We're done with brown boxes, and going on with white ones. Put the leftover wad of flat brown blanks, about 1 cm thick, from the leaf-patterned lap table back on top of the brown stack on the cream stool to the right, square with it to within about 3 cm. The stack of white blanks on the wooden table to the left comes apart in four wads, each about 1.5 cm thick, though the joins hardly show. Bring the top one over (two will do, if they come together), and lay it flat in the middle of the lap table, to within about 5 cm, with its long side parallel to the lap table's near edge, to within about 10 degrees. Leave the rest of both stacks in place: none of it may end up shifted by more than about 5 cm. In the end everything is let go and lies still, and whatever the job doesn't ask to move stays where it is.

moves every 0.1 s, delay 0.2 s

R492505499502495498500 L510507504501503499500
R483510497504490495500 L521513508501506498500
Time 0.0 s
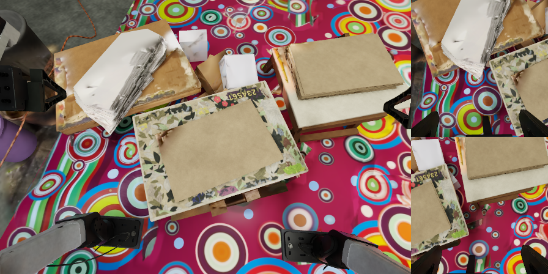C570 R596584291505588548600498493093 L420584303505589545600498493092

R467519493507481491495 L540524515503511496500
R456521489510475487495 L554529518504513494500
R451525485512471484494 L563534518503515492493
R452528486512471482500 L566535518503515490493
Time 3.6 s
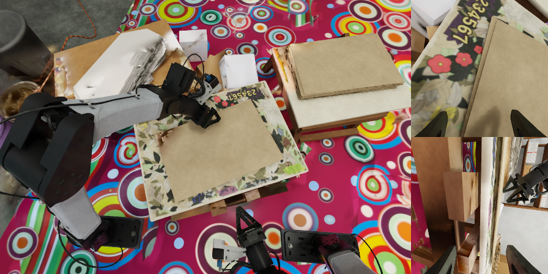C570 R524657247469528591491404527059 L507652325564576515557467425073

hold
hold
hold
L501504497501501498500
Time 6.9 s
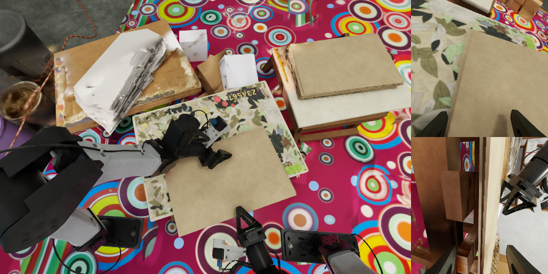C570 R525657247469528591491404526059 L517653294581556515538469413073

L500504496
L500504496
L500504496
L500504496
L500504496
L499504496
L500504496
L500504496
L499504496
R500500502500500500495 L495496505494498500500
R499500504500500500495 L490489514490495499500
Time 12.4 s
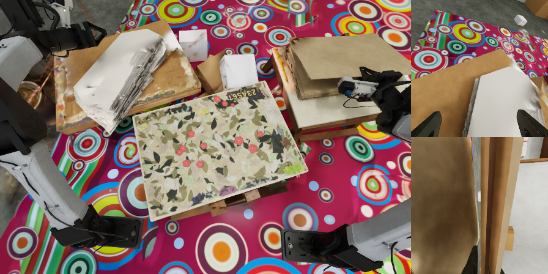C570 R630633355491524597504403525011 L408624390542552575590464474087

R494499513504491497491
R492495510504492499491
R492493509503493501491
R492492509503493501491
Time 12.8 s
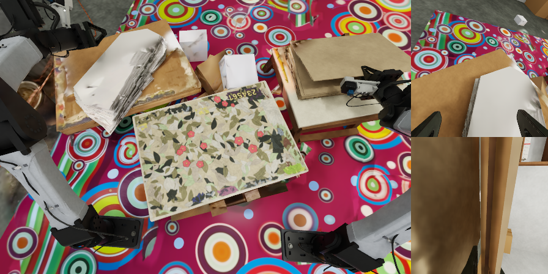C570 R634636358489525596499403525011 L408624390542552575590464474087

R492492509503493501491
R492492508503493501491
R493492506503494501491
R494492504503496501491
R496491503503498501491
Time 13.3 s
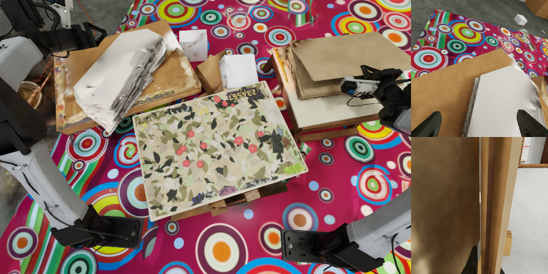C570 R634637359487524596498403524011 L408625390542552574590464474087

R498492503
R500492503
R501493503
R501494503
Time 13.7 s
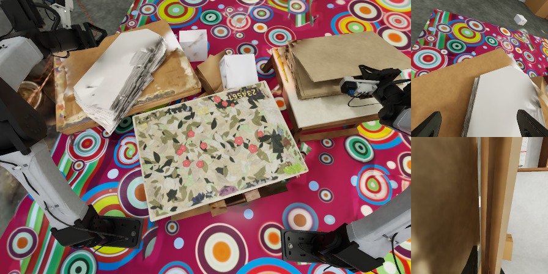C570 R632636359483523596500403523011 L408625390542552574590464474087

R501496502
R500498501
hold
hold
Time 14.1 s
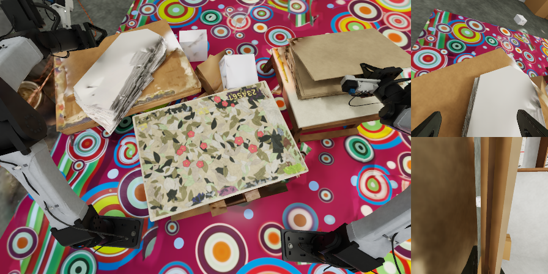C570 R632635360483522596500402522011 L408625390542552574589464474087

hold
hold
hold
hold
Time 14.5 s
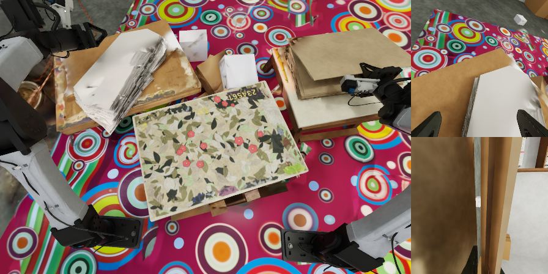C570 R632635360483522596499402522011 L408625390542552574589464474087

hold
hold
hold
R500506497500501499514
R500513495500502499500
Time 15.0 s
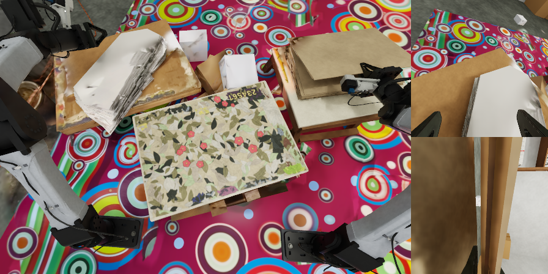C570 R633635360484522596499402522011 L408625390542552574589464474087

R499517494494503499510
R499525493486504501500
R499525494478505499520
R499511497477505495520
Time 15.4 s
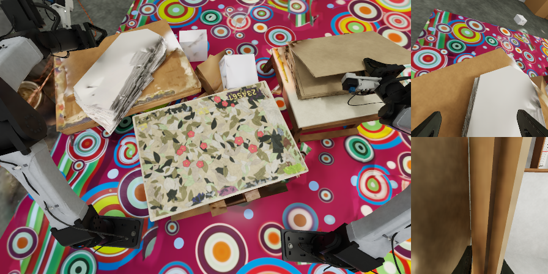C570 R633634360485521597497402520023 L408625390542552574589464474087

R500495502478505492529
R501486504479505490519
R502490503477505491525
R503496501475506492517
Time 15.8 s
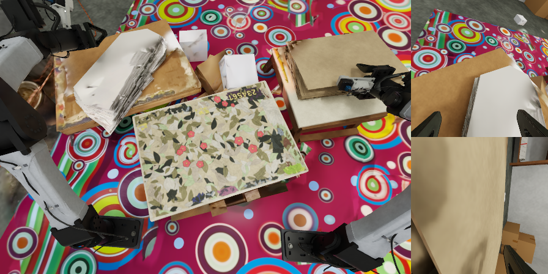C570 R632643359489549587501413549057 L408625390542552574589464474087

R506501496474506493517
R508511492473506494509
R509525486474505496508
R509536482475505497500
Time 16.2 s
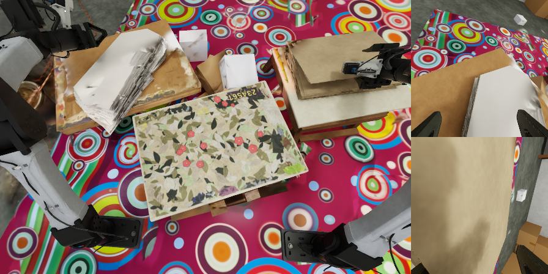C570 R632634360496569572499428569084 L408625390542552574589464474087

R509534472479503498500
R508527466484501499500
R501508469491499500500
R494494469495498501500
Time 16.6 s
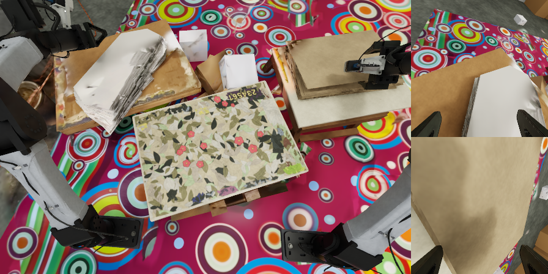C570 R634637356501582558500442582090 L408625390542552574589464474087

R482472472501496501500
R471457476507493502500
R451469480508488504493
R432489481507484506493
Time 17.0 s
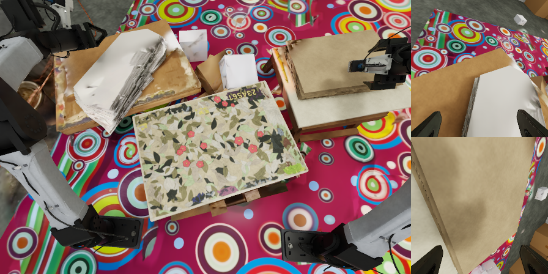C570 R632628352501579561496439579090 L408625390542552574589464474087

R411516481503480507492
R403533479500479508495
R404537478499479508494
R407534477499480508500
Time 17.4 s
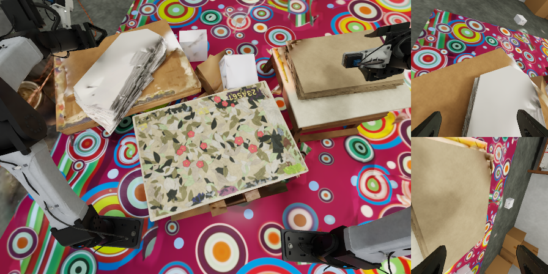C570 R612614352491565576484424563081 L408625390542552574589464474087

R409532476499481509494
R409532476498481509500
R410534475497482509495
R411535475496482509500
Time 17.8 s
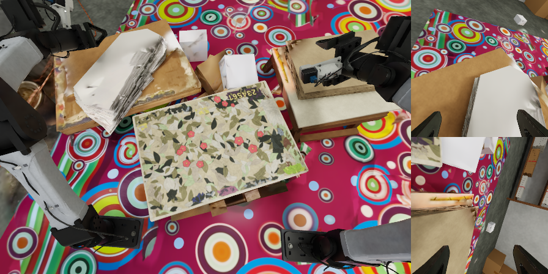C570 R580615352469554578473416547074 L408625390542552574589464474087

R413536475496482508494
R415537476496482508495
R416544477493482508494
R417555479490482507500
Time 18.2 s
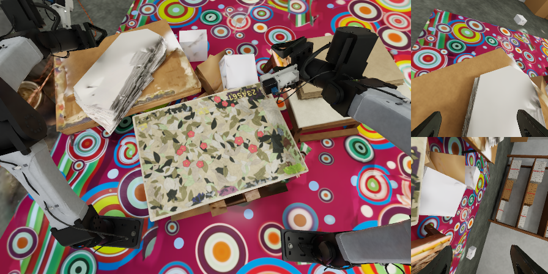C570 R547613350447540575470409527067 L408625390542552574589464474087

R418561480489482506494
R418555482490482506500
R418546485492482506494
R417540488493481507500
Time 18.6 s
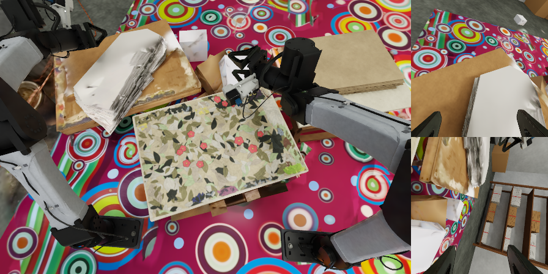C570 R516616347428528563475404514060 L408625390542552574589464474087

R419542490493483506495
R422547491491484504500
R427553496490487502500
R432555501490490501500
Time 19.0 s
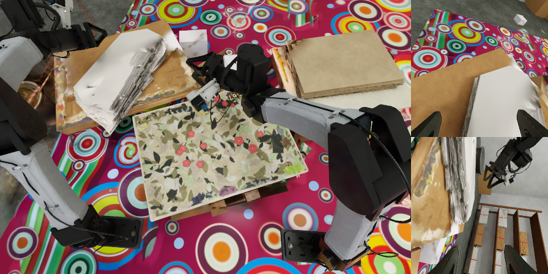C570 R486617345413516547484401503054 L408625390542552574589464474087

R439558507490494499500 L501510500
R444562510490497497500 L502521499
R452564512489499495500 L505530497
R459565513489501494500 L508534495
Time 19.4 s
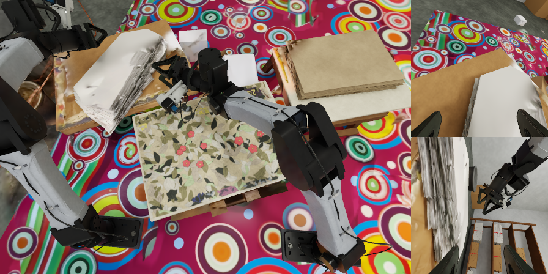C570 R463621346407509536490401499053 L408625390542551575590464474087

R473561512490503493500 L513529494
R484557510491504493500 L517523493
R495552507491504493500 L514512496
R501549506491504493500 L508502499
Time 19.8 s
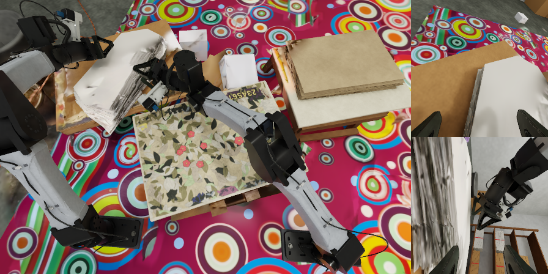C570 R446627350405508531491400500053 L410636388543551575589464473087

R503549504490504492500 L501493502
R503551503490503492500 L499492502
R503553502490503492500 L499492502
R503553502490503492500 L499492502
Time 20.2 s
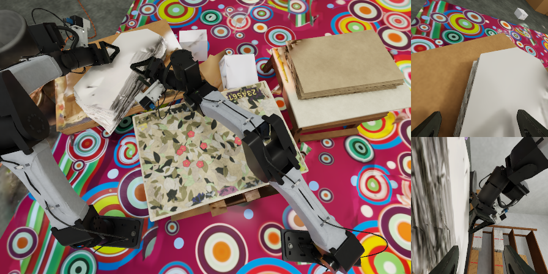C570 R444627351406507532492400499053 L413640387544552573589463473087

R503547501491503493500 L500492502
R503531500494502495500 L500492502
R502515499497501498500 L501492501
R501506499 L501493501
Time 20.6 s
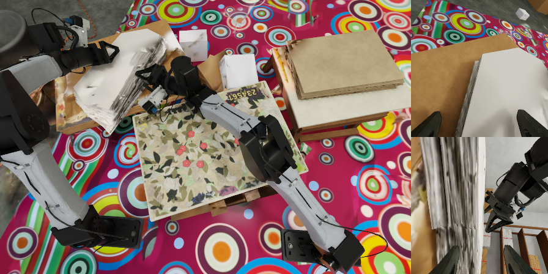C570 R445636351407514533487401505053 L412640387543553574589463475087

R500504498 L501496501
R500502499
hold
hold
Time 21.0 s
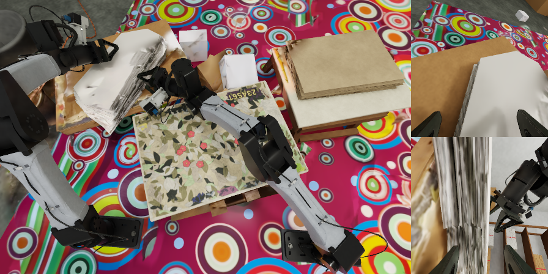C570 R445640351407516534486401508053 L412638387542552574590464475087

hold
R496498500 L506501498
R493495501 L511500495
R491492503 L516501491
R490487504 L518500490
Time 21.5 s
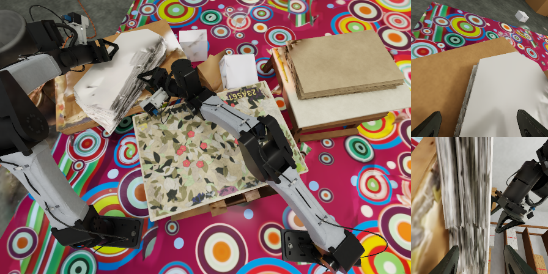C570 R445641351408517534485402509053 L413637387542551575590464474087

R494485504 L518501490
R497486503 L522504488
R499489503 L529506486497501498500
R499489503 L535508484496502497500
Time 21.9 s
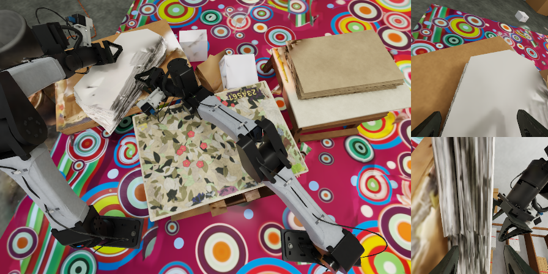C570 R443641351407518533484402510053 L417636385540551576591467475087

R499489503 L538508484496503496500
R499489503 L538509484496504496500
R499491502 L531510487495504495500
R499496501 L524512489495504495500
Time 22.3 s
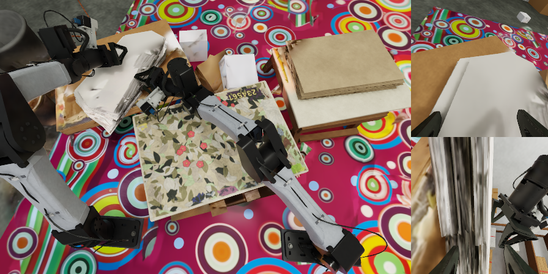C570 R443640352407517533485402509053 L422635382537550578592469476088

L518513491495504495500
L517514491495505495500
L517514492495505496500
L517513492495505496500
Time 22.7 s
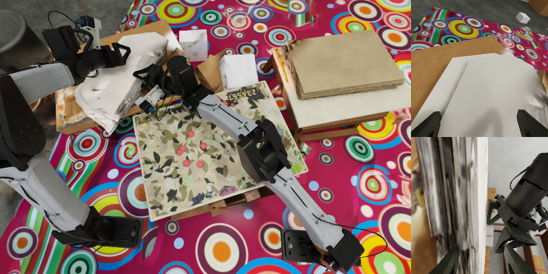C570 R443638352407516534486401508053 L425635381537550578592469477088

L516513492495505496500
L515513492495505496500
L512514493495504496500
L504514496496501498500
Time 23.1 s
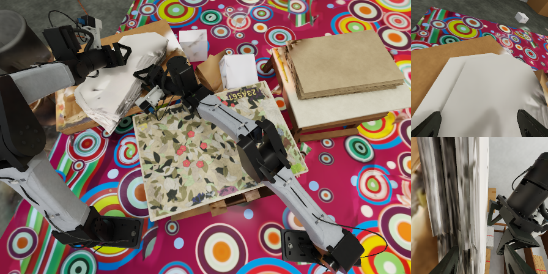C570 R443638352407516534486401508053 L427634380539550578591468475088

L499514497496499499500
L497513498497499499500
L497513498497499500500
L497512498497498500500
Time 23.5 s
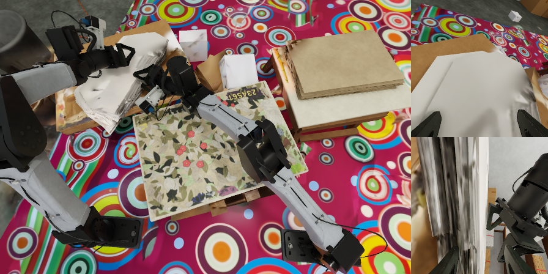C570 R442638352407516534486401508053 L430634380543549576590465472088

L497512499497498500500
L497512499497498500500
L497511499497498500500
L497511499497498500500
L497511499
L497510499
L497510499
L497510499
L497510499
L497510499
L497510499
L497510499
L495502499497500501500
L494493499496502501500
L484491502495505502500
L474489507496507502500
L468493512499508503500
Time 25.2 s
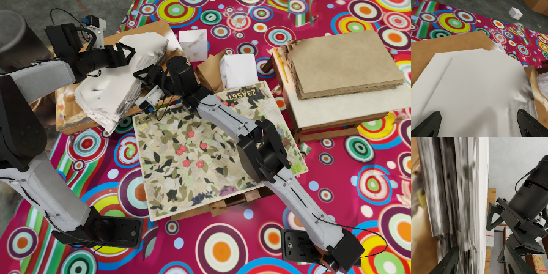C570 R442638352407516534486401508053 L430634379543552574589464473088

L462495515503506505500
L465502514506503508500
L467510513507499510500
L472513511507496511500
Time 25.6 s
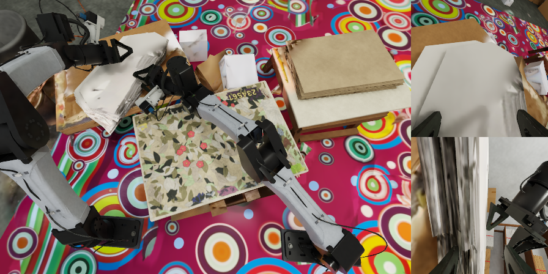C570 R442638352407516534486401508053 L429633378556556561582454467087

L475515509506494511500
L475515508504494511500
L475514507502493511500
L474514507501493511500
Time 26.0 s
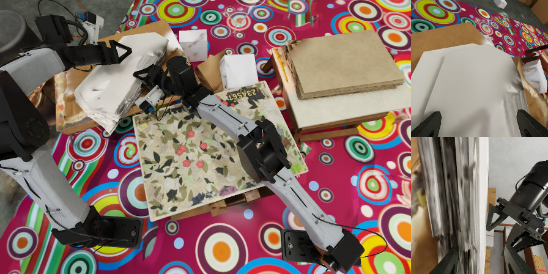C570 R442638352407516534486401508053 L429634379559553562581455462087

L474514507501493511500
L474514507501493511500
L474514507501493511500
L474514507501493510500
L474514507501493510500
L474514507501493510500
L474514507501493510500
L474514507501493510500
L474514507501493510500
L475514507501493510500
L500500500500500500500
hold
L496500501
L496500501
L496490501502498504500
L495480501504498507500
L488475504504496509500
L481471507505495511500
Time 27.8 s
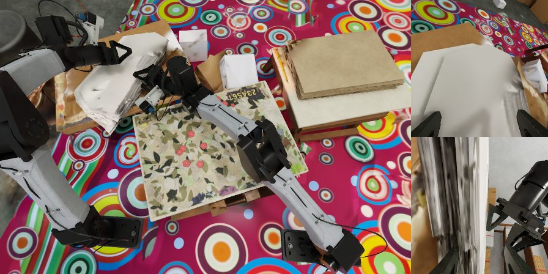C570 R442638352407516534486401508053 L429633379559553562581456461087

L467474514505494511500
L455477521506492511500
L457487523508493511500
L457497521510493511500
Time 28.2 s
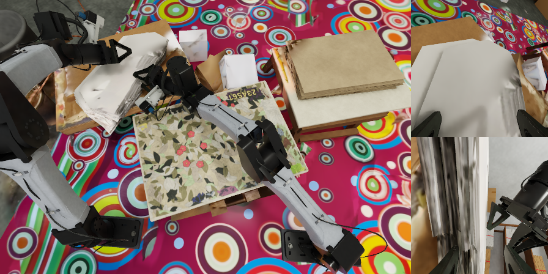C570 R442638352407516534486401508053 L429633377557558558582454465087

L465503515510493511500
L469509512509493511500
L476513506506493511500
L480514503504493511500
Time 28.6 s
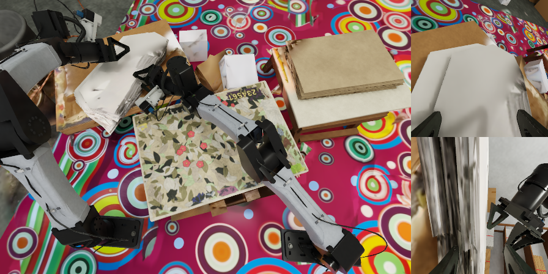C570 R442638352407516534486401508053 L427633380557556560582455464087

L479513504502493511500
L476512504501492510500
L476511505500492510500
L477511505500492510500
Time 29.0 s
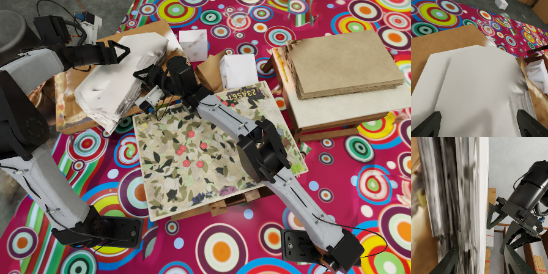C570 R442638352407516534486401508053 L427634380557552563582457461087

L476511505500492510500
L476511505500492510500
L476511505500492510500
L476511505500492510500
L476511505500492510500
L476511505500492510500
L476511505500492510500
L476511505500492510500
L476511505500492510500
L500500500500500500500
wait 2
L498501501
L497491501501499503500
L497481501502499505500
L492473503502498507500
L486466505504497509500
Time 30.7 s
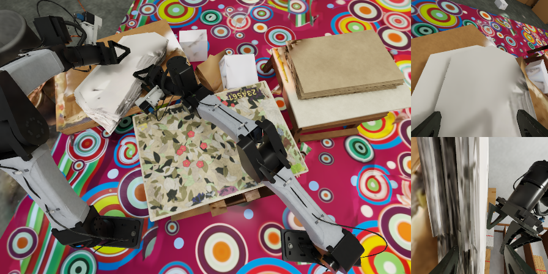C570 R442638352407516534486401508053 L427634380557552563582457461087

L475468512505495509500
L463469518507494510500
L457471523509493510500
L453473526511493511500
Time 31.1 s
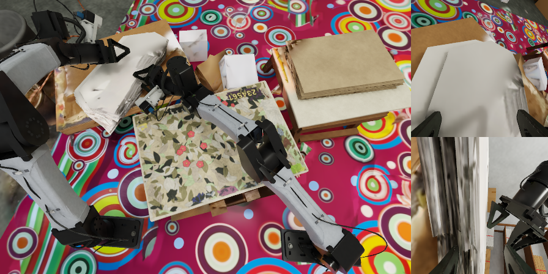C570 R442638352407516534486401508053 L428633378557558558582454465087

L456474522511494511500
L462473519512495511500
L467472516512496511500
L473467516514497511500
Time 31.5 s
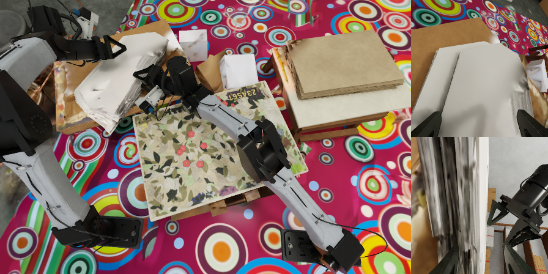C570 R442638352407516534486401508053 L423634380556560557582453469087

L475460517516498511500
L475460517515498511500
L478461515514498509500
L486467512511499506500
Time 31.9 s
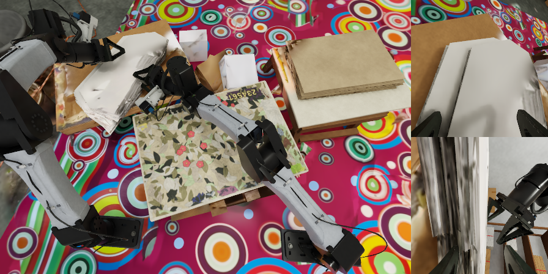C570 R442638352407516534486401508053 L420636381553562558584455471087

L495477505507500504500
L500481502505501502500
L501484501504501501500
L502485501503500500500
